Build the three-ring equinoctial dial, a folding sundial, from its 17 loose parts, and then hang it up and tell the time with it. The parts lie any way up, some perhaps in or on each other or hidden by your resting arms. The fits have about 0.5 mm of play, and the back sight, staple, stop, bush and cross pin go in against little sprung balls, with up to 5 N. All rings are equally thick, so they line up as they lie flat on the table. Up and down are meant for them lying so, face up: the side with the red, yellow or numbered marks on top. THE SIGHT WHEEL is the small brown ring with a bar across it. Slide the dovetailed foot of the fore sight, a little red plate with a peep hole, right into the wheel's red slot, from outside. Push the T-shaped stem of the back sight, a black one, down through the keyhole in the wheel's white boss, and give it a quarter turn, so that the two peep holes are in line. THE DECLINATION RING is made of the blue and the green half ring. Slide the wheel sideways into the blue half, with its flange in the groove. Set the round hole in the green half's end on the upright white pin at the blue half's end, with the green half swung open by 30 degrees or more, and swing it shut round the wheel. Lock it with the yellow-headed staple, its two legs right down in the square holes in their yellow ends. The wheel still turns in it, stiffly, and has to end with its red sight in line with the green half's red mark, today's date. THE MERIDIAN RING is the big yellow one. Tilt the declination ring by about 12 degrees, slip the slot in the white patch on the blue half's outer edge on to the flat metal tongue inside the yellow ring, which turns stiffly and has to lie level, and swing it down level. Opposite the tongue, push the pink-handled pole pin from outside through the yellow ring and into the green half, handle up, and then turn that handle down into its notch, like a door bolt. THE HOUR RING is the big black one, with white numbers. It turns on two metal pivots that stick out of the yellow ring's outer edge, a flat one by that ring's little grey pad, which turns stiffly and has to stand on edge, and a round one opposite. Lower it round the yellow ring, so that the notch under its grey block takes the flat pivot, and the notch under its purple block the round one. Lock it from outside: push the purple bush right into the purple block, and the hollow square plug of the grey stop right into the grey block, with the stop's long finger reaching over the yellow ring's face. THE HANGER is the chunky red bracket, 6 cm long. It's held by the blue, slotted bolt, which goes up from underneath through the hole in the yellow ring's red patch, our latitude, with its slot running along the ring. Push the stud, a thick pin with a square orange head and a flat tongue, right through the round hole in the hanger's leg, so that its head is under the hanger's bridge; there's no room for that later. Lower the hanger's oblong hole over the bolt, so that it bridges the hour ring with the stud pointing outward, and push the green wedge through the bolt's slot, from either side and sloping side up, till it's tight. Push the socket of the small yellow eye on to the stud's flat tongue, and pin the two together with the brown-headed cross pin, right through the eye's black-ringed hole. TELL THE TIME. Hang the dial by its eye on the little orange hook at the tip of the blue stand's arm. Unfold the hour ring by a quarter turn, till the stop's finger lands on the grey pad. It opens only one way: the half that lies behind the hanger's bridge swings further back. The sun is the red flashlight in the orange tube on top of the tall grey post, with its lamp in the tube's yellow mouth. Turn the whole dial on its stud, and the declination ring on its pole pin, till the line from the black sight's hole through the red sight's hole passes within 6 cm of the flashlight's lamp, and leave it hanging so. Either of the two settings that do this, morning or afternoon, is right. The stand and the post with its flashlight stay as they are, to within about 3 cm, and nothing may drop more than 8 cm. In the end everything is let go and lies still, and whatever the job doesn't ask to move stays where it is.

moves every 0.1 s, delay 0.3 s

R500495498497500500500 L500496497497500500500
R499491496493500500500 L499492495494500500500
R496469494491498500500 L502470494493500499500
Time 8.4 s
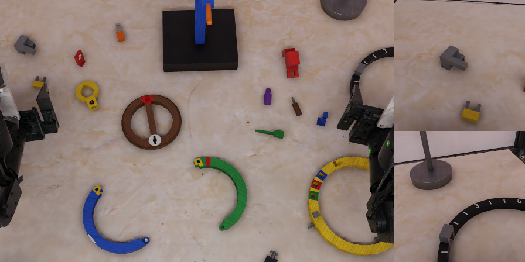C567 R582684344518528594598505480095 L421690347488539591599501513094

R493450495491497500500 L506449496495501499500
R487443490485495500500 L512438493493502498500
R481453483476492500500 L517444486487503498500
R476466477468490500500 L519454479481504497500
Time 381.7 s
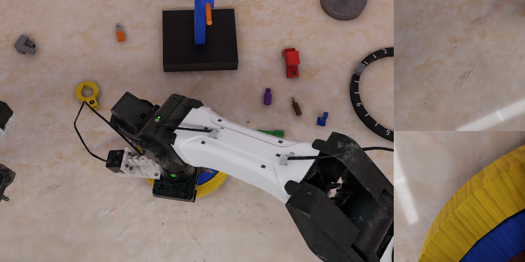C567 R492703308501600497511503599047 L430671301517591538591500459011

R483491513502469501490
R483491514502470502490
R483491514502471502490
R485494513502475502490
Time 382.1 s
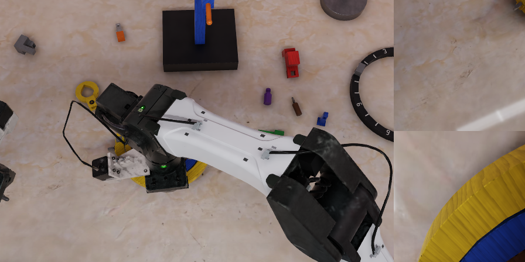C567 R487704311501600497487503599047 L430671301517591538591500459011

R486498512503479502490
R492503508502485502490
R496504506502490501490
R497504505502494502490
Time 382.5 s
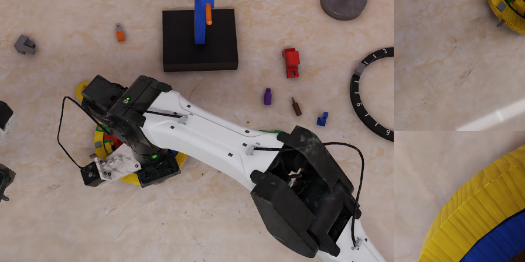C567 R481704315501600498460502591047 L430671301517591538591500459011

R496501506503496502490
R496502506503497503490
R497504506503497502490
R497503505503498502490
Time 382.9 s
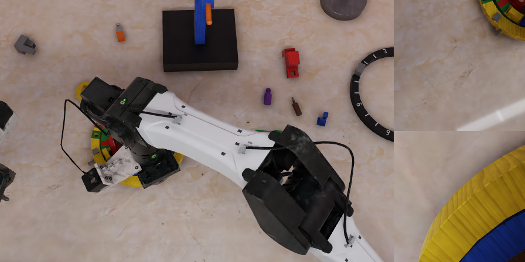C567 R481707315502600497452503588047 L430671301517591538591500459011

R497503505502498502490
R498505504502498502490
R498504504502498502490
R499503504
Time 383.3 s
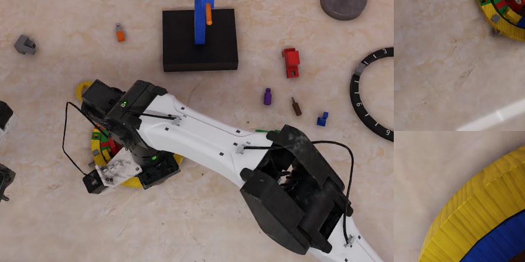C567 R481709316502600498452502587047 L430671301517591538591500459011

R499501503
R500501503
R500501503
R500501503
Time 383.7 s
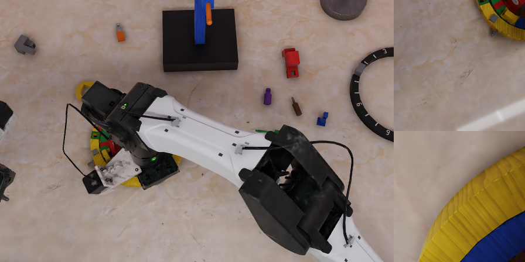C567 R480710316501600499451501587047 L430671301517591538591500459011

R500501503
R500501502
hold
hold
hold
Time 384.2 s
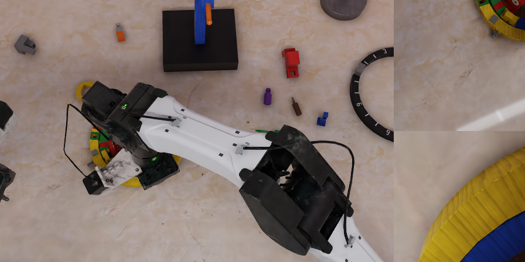C567 R480710316500600500450501587047 L430671301517591538591500459011

hold
R499501501500500500520
R500501500500500500520
R500500500500500500514
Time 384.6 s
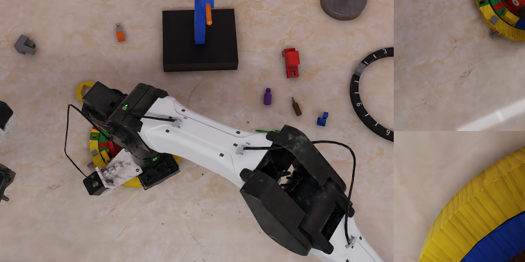C567 R480710316500600500449500586047 L430671301517591538591500459011

R502499499
R502499499
R502499499
R502499499
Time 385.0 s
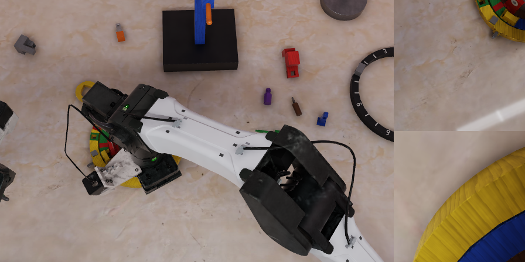C567 R479710316499600501449499586066 L430671301517591538591500459011

R502499499
R502499499 L504500510504502497490
R502499499 L508501520508505495490
R503493498498501498500 L515506532513509491490
R505487497498501497500 L520508541517512488490
R501477500499501499500 L522508547520513486490
R498471503501502501500 L523504552523514485490
R498477503 L517496541520511489490
R497478503503505505500 L517495542521511489490
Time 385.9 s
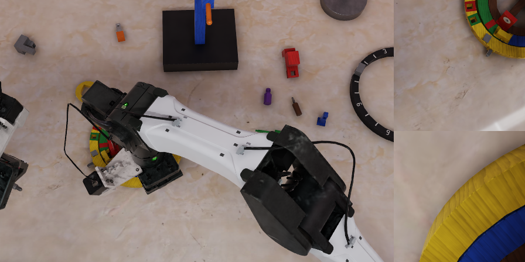C567 R480709316501600499449501586066 L433676307527587542588495453011

R496476503506509507500 L518495544523512488490
R495477502509514512500 L522502548523514486490
R491474504513518517500 L524502549524515485490
R488474506512515516500 L518492539522512489490
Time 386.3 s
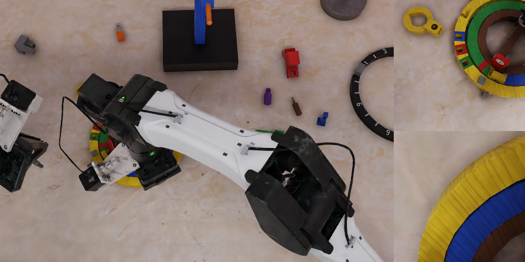C567 R480705316501600500449501586066 L438679317539578549584493446011

R481475509513516519500 L519488539523512489490
R479479508513517520500 L520489541524513487490
R484483504512519521500 L523498544524515485490
R482479505513521524500 L524501543523516484490
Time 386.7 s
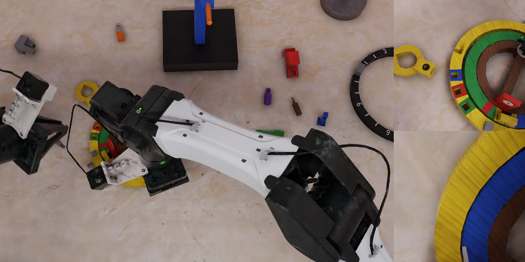C567 R483703315495600506463493592066 L444686329554565553576490436011

R479476508513522527500 L525495543526516484490
R477473509513522528500 L526490544527516484490
R477473511511516524500 L520481534524513488490
R477474511510515524500 L518479533523511489490
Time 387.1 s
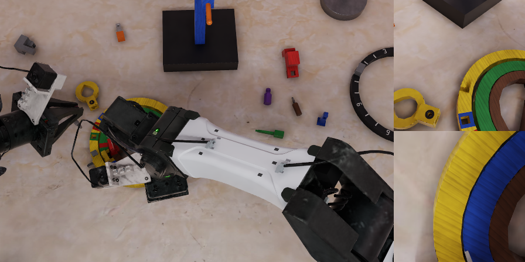C567 R484705313486598515479483596066 L449692340567550555568489427011

R479474510509515523500 L516480529521511490490
R482475508508514522500 L516489526517510491490
R481473507509515524460 L514494521514509492490
R480472507509516526460 L513491516512508493490
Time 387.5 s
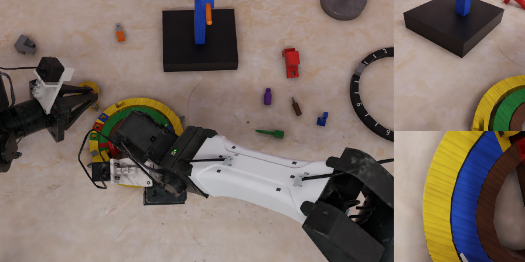C567 R482704313475594524498475597066 L454695349577534554559492420011

R481472507508514523460 L510490513511507495490
R480470508507515526474 L508489507509506497490
R480469509507516529485 L506489504507505498490
R482470507506517531500 L505491502505504498490
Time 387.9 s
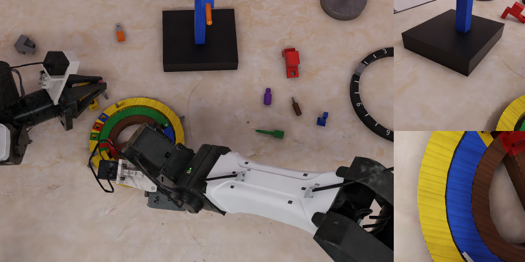C567 R483705312469590530511472595027 L457697355582525552555494417011

R481468507506518533500 L505493502504503498490
R478466508506518535500 L504494502504503499490
R478464508506518536500 L504495501503503499490
R478462508505517537500 L504496501503503499490
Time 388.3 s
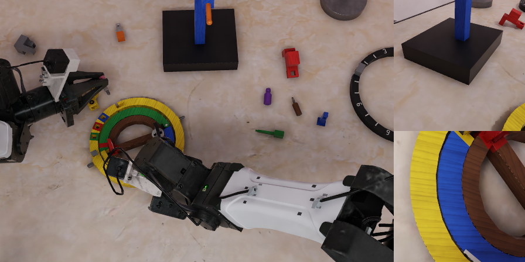C567 R483706311460583538530473592000 L457696356583521551553497415011

R479461508504517538500 L503498501
R481463507503516537500
R482463506503515535500
R483466506503512531500
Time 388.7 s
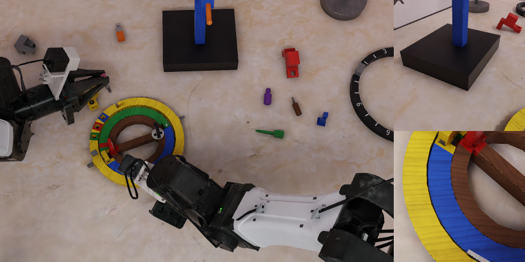C567 R482706310450573546549481585000 L458694357585519550551499414011

R485470506503509526500
R487473506503507520500
R489477506503505515500
R491480505503503512500
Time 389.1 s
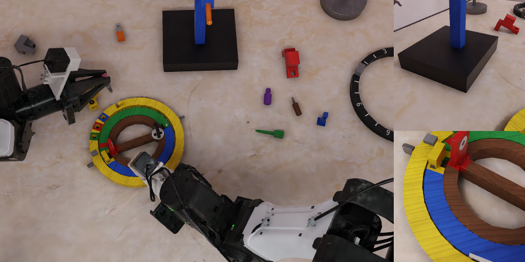C567 R481704310441561552562493578000 L459694357585518549550499414011

R492482504503503510500
R493484503503502509500
R494486503502502507500
R495489502502501505500
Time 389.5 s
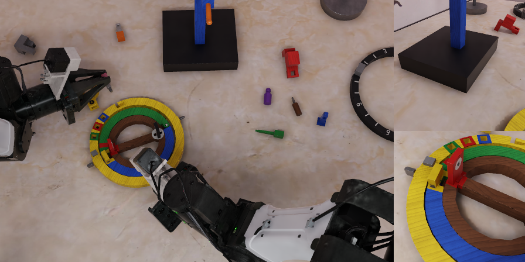C567 R480702310438557554564497576000 L459694357585518549550499414011

R497492502501501503500
R498494501
R499496501
R499497500
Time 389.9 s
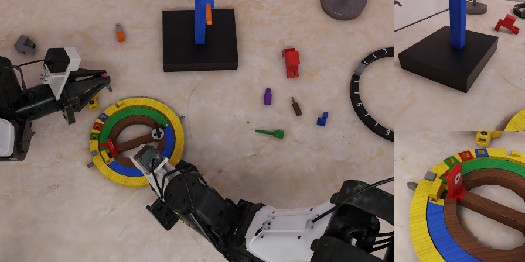C567 R478699311436552556566500575000 L459694357585518549550499414011

R499497500
R499497500
R499497500
R499497500
R499497500
R499497500
R499497500
R499497500
R499498501
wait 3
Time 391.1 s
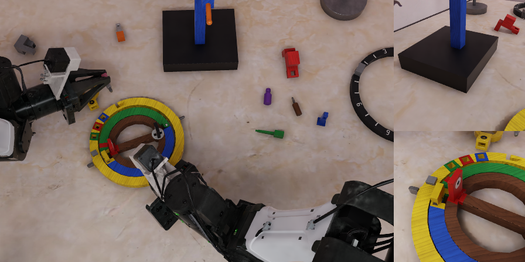C567 R478698311436551557566500575000 L459694357585518549550499414011

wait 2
R500506501501499501500 L497506500500499500490
R499511501 L494512500500498500490
R499518501 L497517498
R501527500 L501517496
R503527499 L502510496
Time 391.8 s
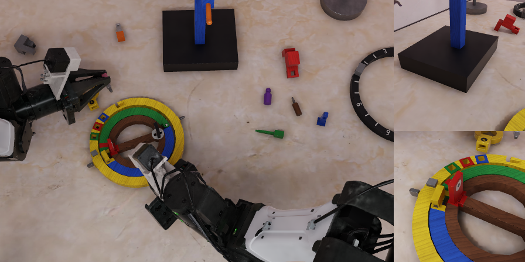C567 R477697311435550557566501575000 L459695357585518549550499414011

R504521498 L502506493
R504515498 L504505491501500500490
R504514498 L504505491
R505518497498499497500 L502504493
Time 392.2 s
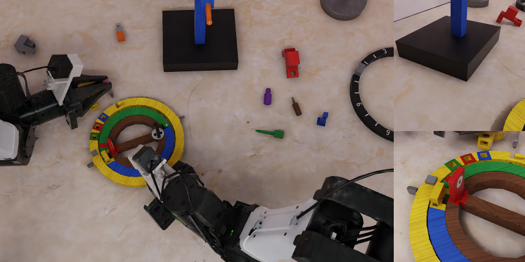C567 R477701312435549557566501575000 L459699357585518550551498414011

R506521496498499496500 L501504495
R507522496498499496500 L500504495
R508523496497499495500 L500504495
R509522496497499495500 L500504495
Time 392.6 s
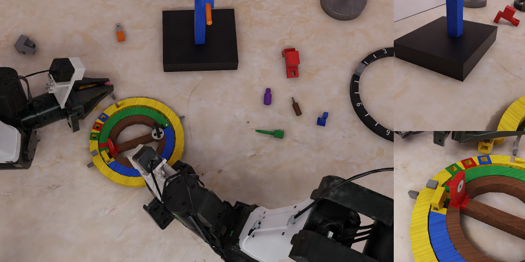C567 R476701312434548558566501575000 L459700355585518550551499414011

R509522495497499495500 L500503496
R510523494497499494500 L500501498
R510525494496499494500
R511524494497499494500
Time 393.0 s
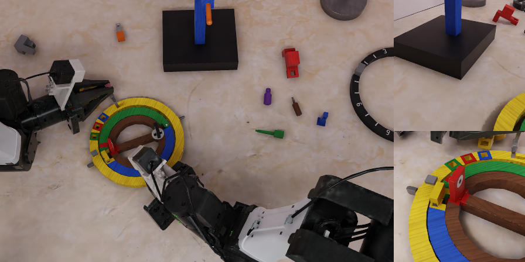C567 R476702312434549558566501575000 L459700354585518550551499414011

R510524494497499494500
R510523495497499494500
R509522496497499494500
R509522495497499494500
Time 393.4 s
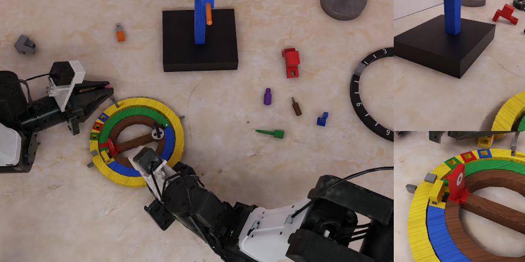C567 R477702312434549557566501575000 L459700354585518550551499414011

R508521495497499495500
R508519495497499495500
R505512497498499497500
R505511497498499497500
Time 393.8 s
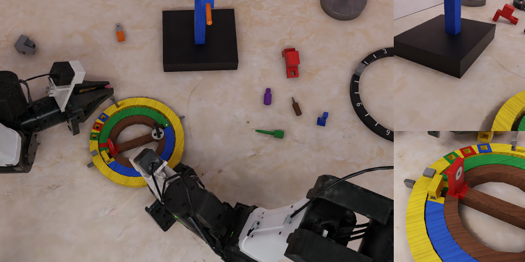C567 R477704311435551557566500575000 L459700354585518550551499414011

R505511497498499497500
R504511497498499496500
R504511497498499496500
R504511497498499496500
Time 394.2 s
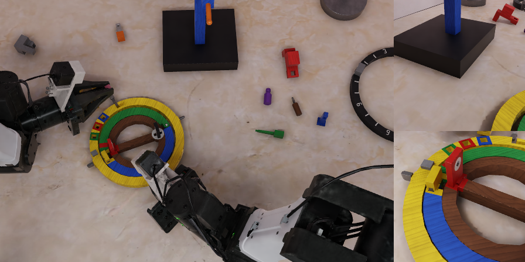C567 R478705311435551557566500575000 L459700354585518550551499414011

R504510497498499496500
R504509497498499497500
R504509497498499497500
R504509497498499497500
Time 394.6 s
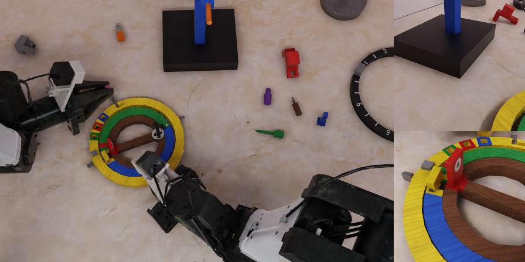C567 R478705311435550557566500575000 L459700354585518550551499414011

R504508497498500497500
R504508497498500497500
R504508497498500497500
R504508497498500497500
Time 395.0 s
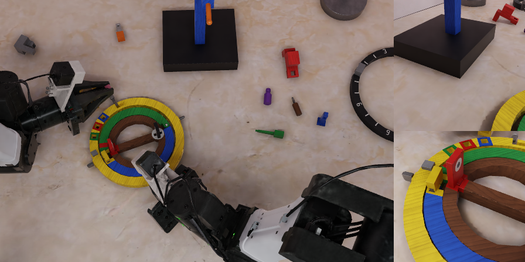C567 R478705311435550557566500575000 L459700354585518550551499414011

R504508497498500497500
R504508497498500497500
R504508497498500497500
R504508497498500497500 L501501499
R504508497498500497500 L502501497
R504508497498500497500 L502501498
R504508497498500497500
R504508497498500497500
R504508497498500497500
R504508497498500497500
R504508497498500497500
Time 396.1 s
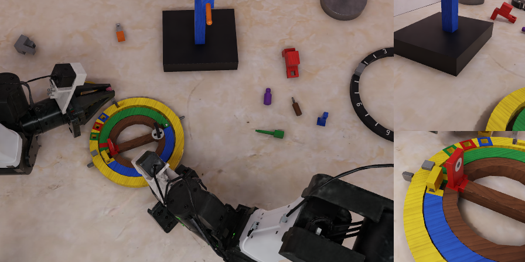C567 R478705311435550557566500575000 L460701353585518550551498414011

R503508497498500497500
R504508497498500497500
R504508497498500497500
R503508497498500497500
R504508497498500497500
R504508497498500497500
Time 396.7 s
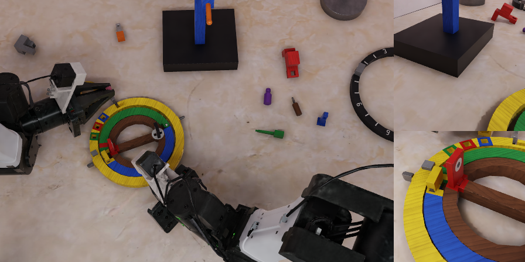C567 R478705311435550557566500575000 L460701353585518550551499414011

R504508497498500497500
R504508497498500497500 L501501500
R503508497498500497500 L501501499
R504508497498500497500 L501501499
R504508497498500497500 L501501498
R504508498498500497500 L501501498
R504508497498500497500 L501502497
R503508497498500497500 L501502496
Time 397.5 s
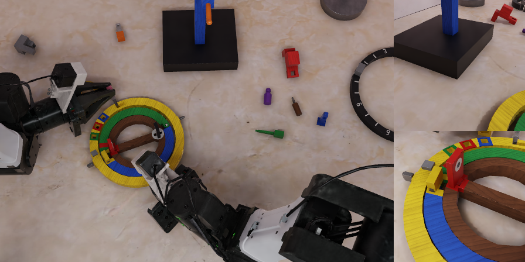C567 R478705311435550557566500575000 L460700354585518550551499414011

R503508497498500497500 L501502495
R504508497498500497500 L502502495
R504508497498500497500 L502501495
R504508497498500497500 L502501496
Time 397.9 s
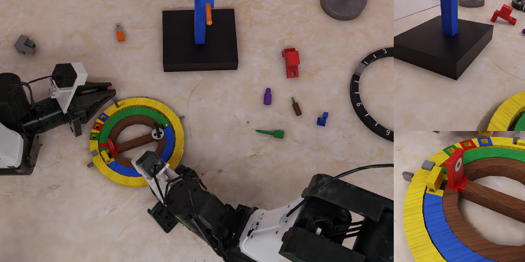C567 R478705311435550557566500575000 L460700353585518550551500414011

R504508497498500497500 L501501495
R504508497498500497500 L501500495
R504508497498500497500 L502500495
R504508498498500497500 L502499496
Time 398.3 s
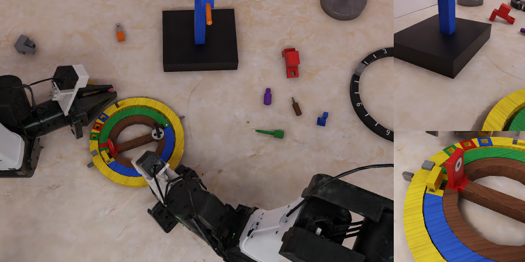C567 R478705311435550557566500575000 L461701353585518550551499414011

R504508498498500497500 L502499496
R504508498498500497500 L502499495
R503508497498500497500 L502500494
R503508498498500497500 L502500495
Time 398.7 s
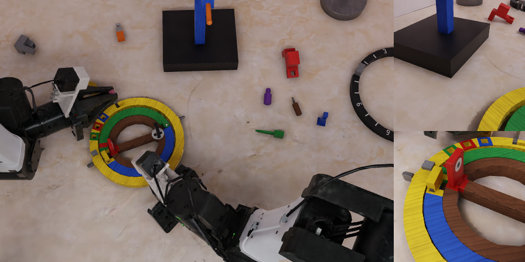C567 R478705311435550557566500575000 L461701352585518550551499414011

R503508498498500497500 L502499496
R504508498498500497500 L502500496
R503508498498500497500 L502499496
R503508498498500497500 L502499496
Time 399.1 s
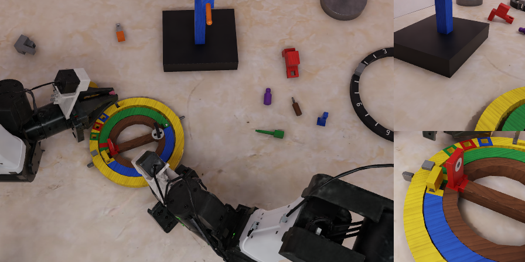C567 R478705311435550557566500575000 L462701351584518551551500414011

R503508498498500497500 L502499496
R503508498498500497500 L502500497
R503508498498500497500 L502500497
R503508498498500497500 L502499497
